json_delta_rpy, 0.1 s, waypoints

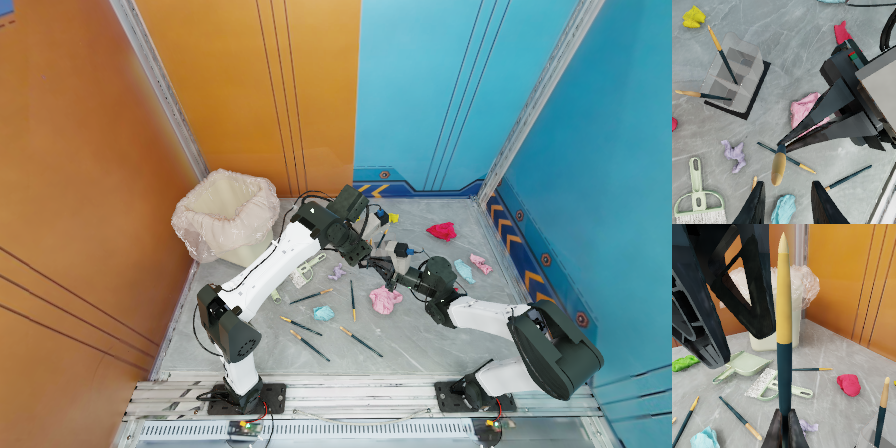R 306 -38 199, 50 87 -2, 87 -50 -2, 5. L 295 -9 258, 25 -46 -85, -87 -49 1, 31. Camera -121 64 867, 65 0 -76, -1 -100 -1

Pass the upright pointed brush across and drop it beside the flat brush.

{"right": {"position": {"x": 1.0, "y": -0.9, "z": 0.0}, "rotation": {"roll": -0.5, "pitch": 0.2, "yaw": -0.1}, "grip": 0.00}, "left": {"position": {"x": 16.6, "y": -20.0, "z": 1.6}, "rotation": {"roll": -1.8, "pitch": -1.4, "yaw": 1.2}, "grip": 0.35}}
